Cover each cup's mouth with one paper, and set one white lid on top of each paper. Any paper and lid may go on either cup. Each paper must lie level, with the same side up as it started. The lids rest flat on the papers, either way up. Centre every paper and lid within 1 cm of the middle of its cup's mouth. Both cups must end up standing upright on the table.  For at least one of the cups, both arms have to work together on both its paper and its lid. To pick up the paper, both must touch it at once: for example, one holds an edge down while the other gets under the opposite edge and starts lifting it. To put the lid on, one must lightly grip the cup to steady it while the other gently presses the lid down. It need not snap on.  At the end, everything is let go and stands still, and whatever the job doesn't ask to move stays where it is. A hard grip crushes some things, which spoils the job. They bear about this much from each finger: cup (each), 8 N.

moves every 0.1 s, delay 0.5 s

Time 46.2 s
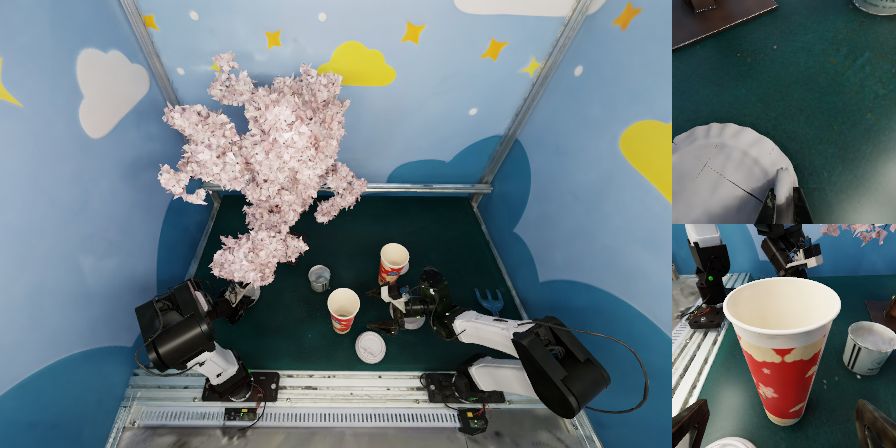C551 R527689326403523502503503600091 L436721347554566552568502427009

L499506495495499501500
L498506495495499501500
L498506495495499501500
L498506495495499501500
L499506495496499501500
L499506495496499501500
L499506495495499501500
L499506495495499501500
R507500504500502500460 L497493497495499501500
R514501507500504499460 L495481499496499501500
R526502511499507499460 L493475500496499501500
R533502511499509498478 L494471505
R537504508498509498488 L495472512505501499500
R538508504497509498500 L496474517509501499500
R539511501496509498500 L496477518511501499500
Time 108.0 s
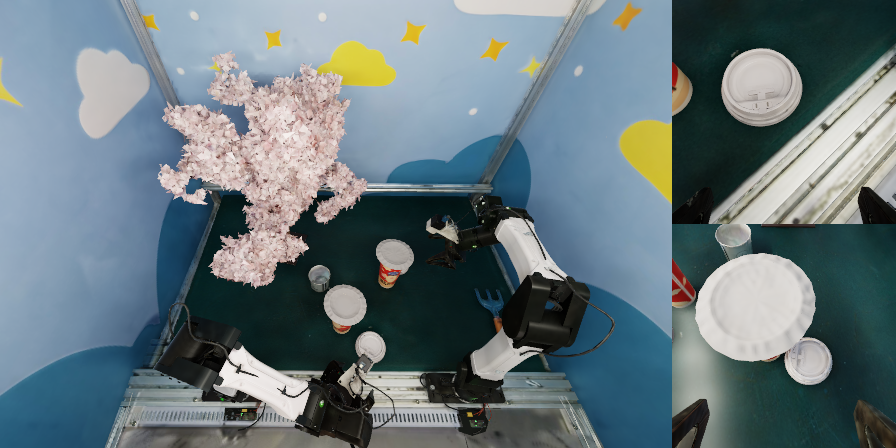C551 R575674368430569519525500597091 L520710287547572551572501431091

R480530507495487512500
R476529504495488512500
R474526501494489511500
R475522497494491511500
R478517496494492510500
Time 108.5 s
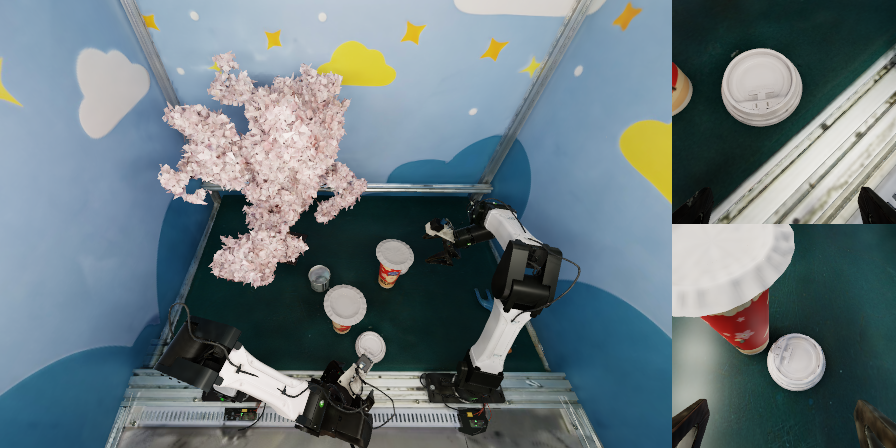C551 R577688377423564507509500600091 L520710287547572551572501431091

R482510493493495508500
R484507491493496507500
R484506489492496507500
R485507490492497507500
R485508489491497507500
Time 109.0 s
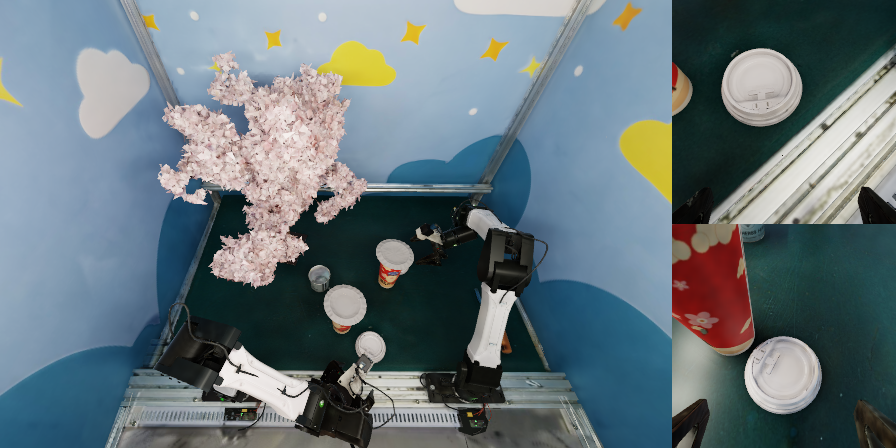C551 R572702384419558497495498600091 L520710287547572551572501431091

R485507488490497506500
R486506489491497506500
R486505489491497506500
R487504487490498506500
R488502486490499506500
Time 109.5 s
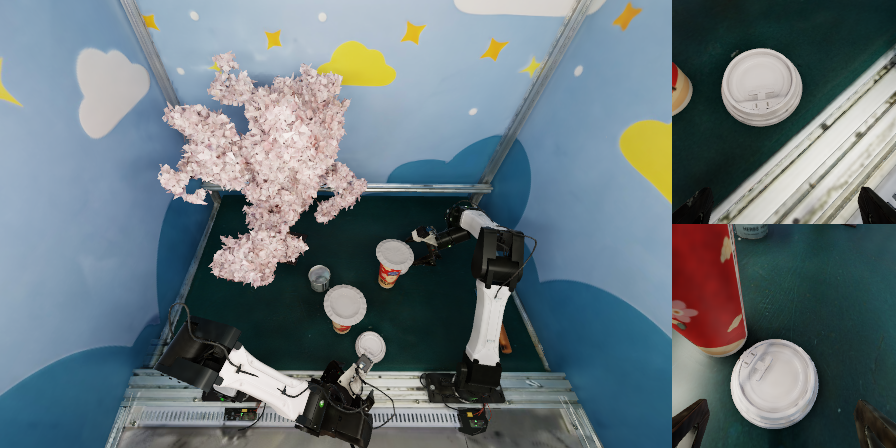C551 R570706385417556495491495599091 L520710287547572551572501431091

R489500486489499505500
R490499486490500505500
R490499486489500505500
R490499485489500505500
R490499485489500505500
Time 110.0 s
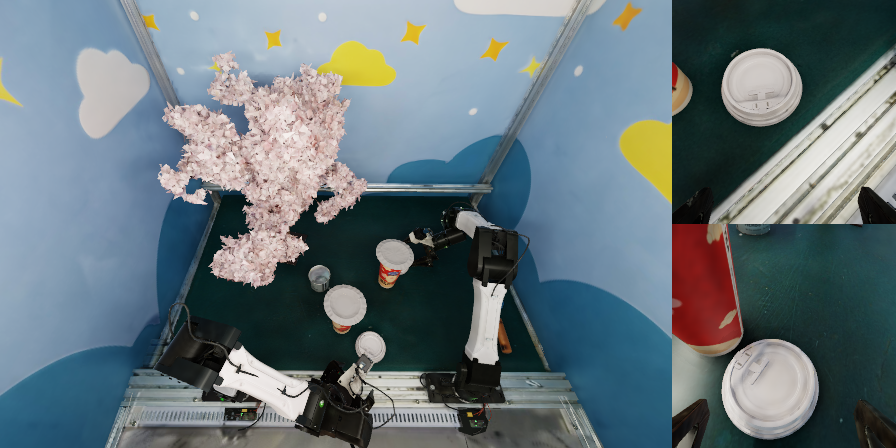C551 R568709386417555492487494599091 L520710287547572551572501431091

R491500485490500504500
R494500487491500503500
R497500490493500502500
R499500494495500501500
R500500496
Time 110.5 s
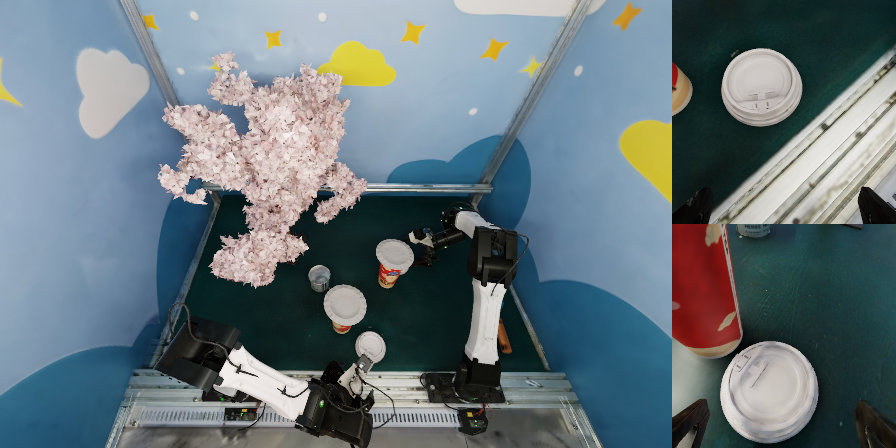C551 R567709386416553492487495599091 L520710287547572551572501431091

hold
hold
hold
hold
R497507502
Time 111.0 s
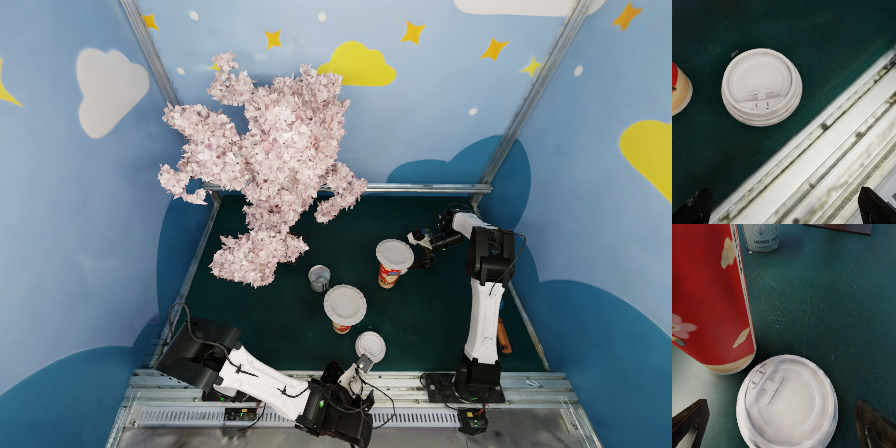C551 R565709383414550488487503599091 L520710287547572551572501431091

R493513503
R491517504
R490519505
R493514506
R495511506
R496509506
R495510505
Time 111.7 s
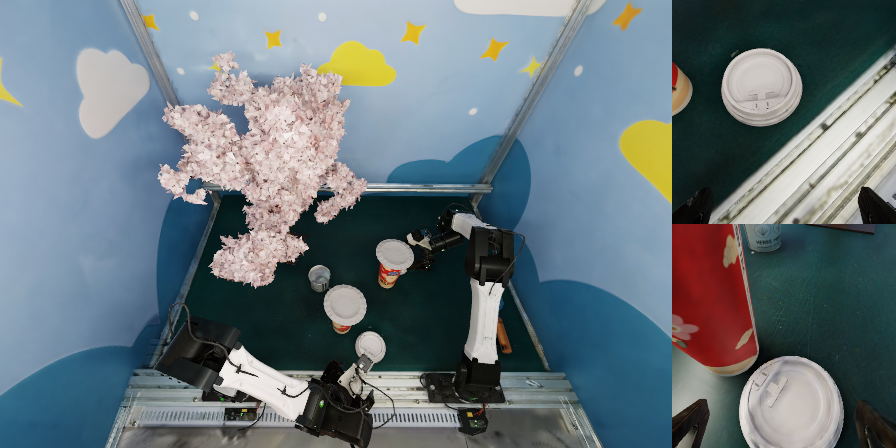C551 R565709382414549487487503599091 L520710287547572551572501431091

R494510505
R494510505
R495510504
R497508504
R498506504
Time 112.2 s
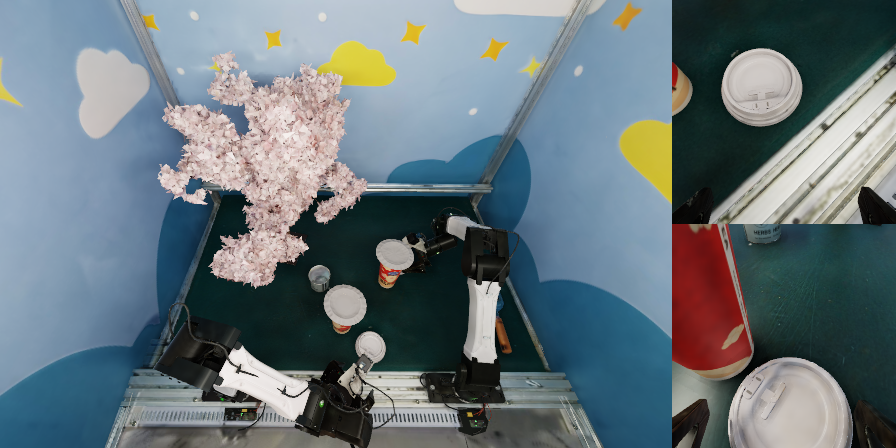C551 R562714382414550486486504599091 L520710287547572551572501431091

R499504505
R498503504
R499503504
R499503504
R499503503501501500495
